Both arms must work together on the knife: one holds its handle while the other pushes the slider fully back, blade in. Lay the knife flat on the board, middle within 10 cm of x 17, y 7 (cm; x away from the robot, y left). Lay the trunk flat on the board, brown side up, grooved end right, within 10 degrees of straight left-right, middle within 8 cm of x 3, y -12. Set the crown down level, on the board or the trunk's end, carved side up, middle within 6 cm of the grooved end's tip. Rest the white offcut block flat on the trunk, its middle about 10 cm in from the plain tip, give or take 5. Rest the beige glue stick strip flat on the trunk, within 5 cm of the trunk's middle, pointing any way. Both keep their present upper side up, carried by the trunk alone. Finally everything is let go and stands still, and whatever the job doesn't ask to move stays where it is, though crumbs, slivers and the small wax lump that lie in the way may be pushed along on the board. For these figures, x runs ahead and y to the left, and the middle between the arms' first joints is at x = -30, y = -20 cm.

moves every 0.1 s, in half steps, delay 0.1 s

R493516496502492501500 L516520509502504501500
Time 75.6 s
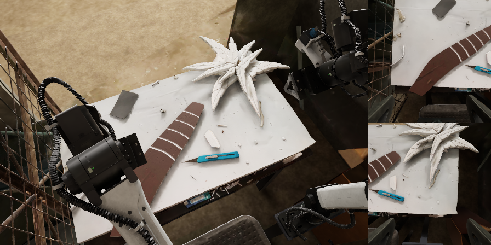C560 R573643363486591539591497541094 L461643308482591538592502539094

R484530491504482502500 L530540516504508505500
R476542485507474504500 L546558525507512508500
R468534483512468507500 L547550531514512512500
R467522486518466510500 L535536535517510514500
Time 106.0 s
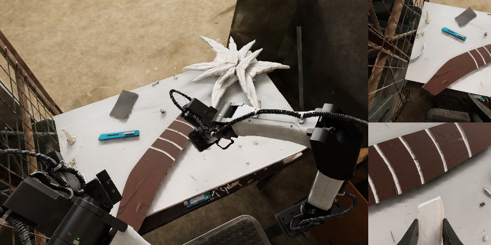C560 R505702346487596524578495562030 L447643289467583545582501557093

R434492434499480497490 L470490484507470513500
R434492434499480497490 L475494484503476511500
R431488435499480497490 L478498486500482509500
R430486436500480500490 L483498486497486510500
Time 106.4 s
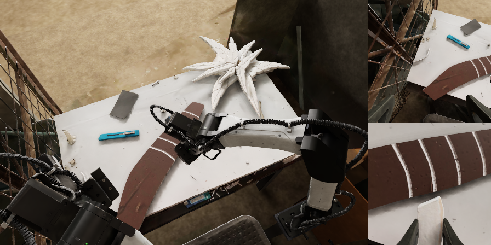C560 R493703336485596522569495572030 L446641288462581545577500564093

R433488435499480497490 L484500487497490510500
R434490434499478497490 L486500488497490510500
R435490432499478497490 L488500489498492508500
R436490430499476497490 L490498490498494508500
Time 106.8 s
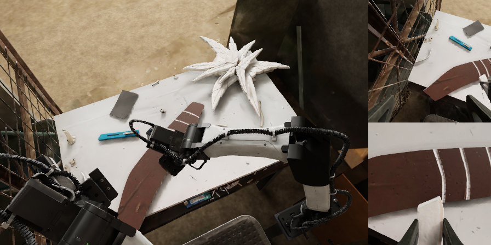C560 R482703326482596520561495579030 L445642288460580544575502566093

R437490428499476497490 L492498493499496506500
R437492428499476497490 L495500497
R438496429500474496490
R439500428500474496490
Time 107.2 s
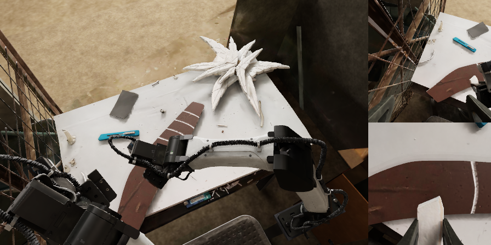C560 R470703316479596518551495586030 L444641287456579542573504568093

R441502429500474496490
R448512433498474495490
R458518440499476493490
R468522450499480493490
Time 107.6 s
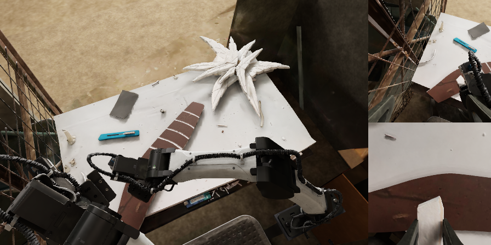C560 R460705307477596516541495591030 L443641287456579542573504568093

R476520457501482494490
R482512463500486496490
R486504467499488497490
R491504475499492497490
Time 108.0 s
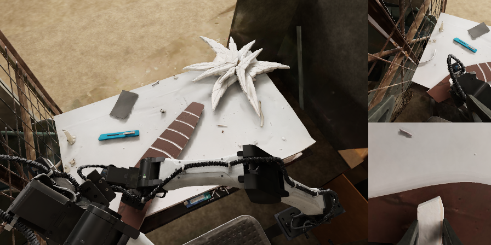C560 R456709303477596514535494594030 L444642287456579542573504568094

R495508479499494497490
R498512483
R498514483
R498514483
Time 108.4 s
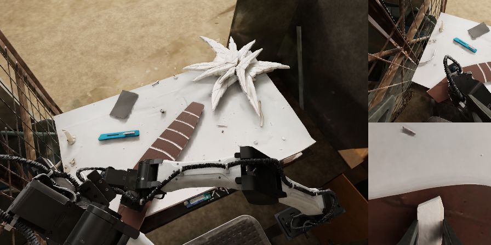C560 R456711303478597514534494594030 L444642287456579542573504568094

R498520483
R498520483
R498516483
R498512483
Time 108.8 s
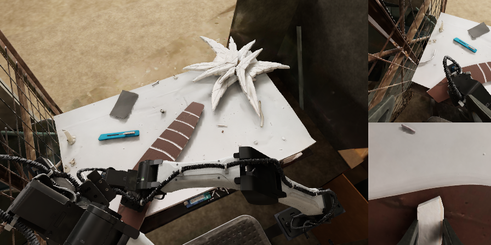C560 R456712303478597514534494594030 L444642287456579542573504568094

R498508483
R498508483
R498508483
R500508484
